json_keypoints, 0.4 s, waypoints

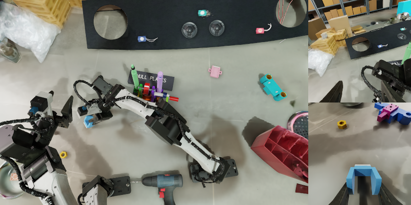R 302 273 40, -36 74 -57, 91 41 -3, 43. L 322 288 296, 93 -32 -18, -35 -92 -18, 59. Camera 87 17 829, 30 -5 -95, -15 -99 0
{"right": {"points": [344.4, 184.8, 108.9, 272.9, 260.3, 41.2, 330.5, 286.5, 39.2]}, "left": {"points": [210.0, 326.1, 317.8, 307.9, 251.6, 288.7, 335.5, 324.5, 302.8]}}

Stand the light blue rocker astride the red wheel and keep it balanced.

{"right": {"points": [343.0, 182.9, 137.4, 292.6, 268.5, 69.3, 310.8, 276.8, 69.2]}, "left": {"points": [210.1, 326.2, 317.8, 307.6, 251.2, 288.6, 335.7, 324.8, 302.8]}}
